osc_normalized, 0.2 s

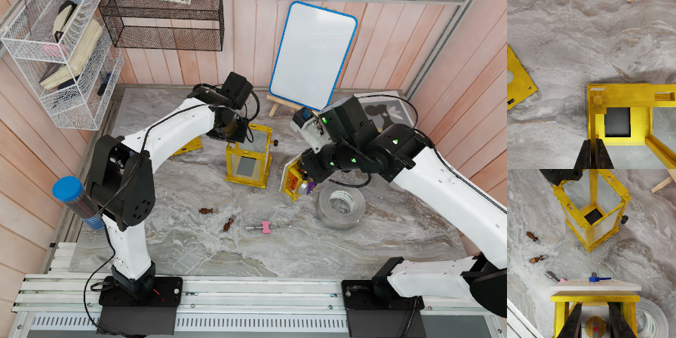R 245 -88 259, 44 40 -81, 66 -75 -1, 20. L 399 92 159, 44 -8 -89, -20 -98 -2, 4. Camera -151 41 839, 54 -2 -84, 1 -100 2

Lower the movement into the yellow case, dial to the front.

[0.000, 0.000, 0.000, 0.000, 0.000, 0.000, 1.00, 0.006, -0.034, 0.005, 0.000, -0.004, -0.146, 1.00]
